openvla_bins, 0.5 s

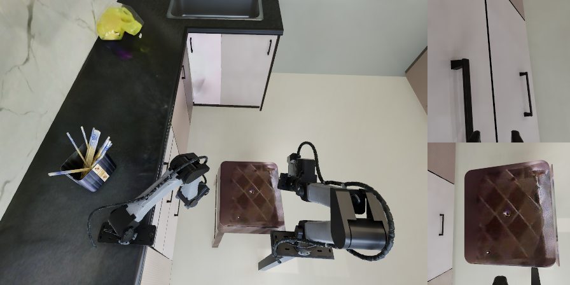R 286 155 981, -17 0 98, 97 17 17, 0. L -164 259 1268, -34 -8 94, 87 37 34, 24. Camera 907, -1 -54 -84

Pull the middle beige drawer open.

128 128 128 128 128 128 0 125 127 129 131 125 120 63
